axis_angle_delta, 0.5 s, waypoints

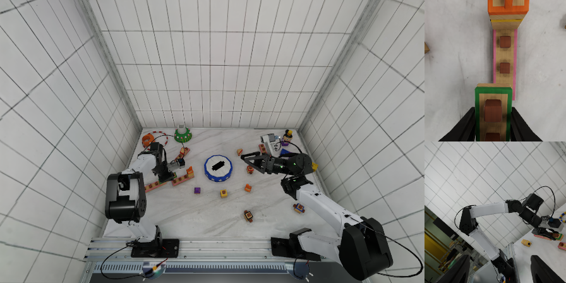R 243 -68 355, 11 98 16, 71 4 -71, 62. L 325 283 67, 17 -23 -96, -89 -45 -5, 31. Camera -129 61 893, 65 0 -76, 0 -100 0

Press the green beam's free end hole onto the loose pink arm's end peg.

right position: 0.0 0.0 0.0; gripper: 6.3
left position: -1.4 0.1 -0.9; rotation: 0.09 0.99 0.13 3.8; gripper: 0.0
